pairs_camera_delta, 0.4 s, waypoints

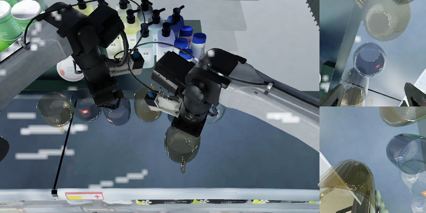R 68 51 624, -6 42 90, 41 -82 41, 9. L -136 -37 655, 13 47 87, 42 77 -48, 92. Camera 709, 2 -49 -87

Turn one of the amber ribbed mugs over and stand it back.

R: position x=+80 y=-16 z=-24 rotation rx=+1.6 ry=-1.0 rz=+0.6 grip=-9 | L: position x=+0 y=+13 z=+35 rotation rx=+0.2 ry=-4.1 rz=+1.6 grip=+1
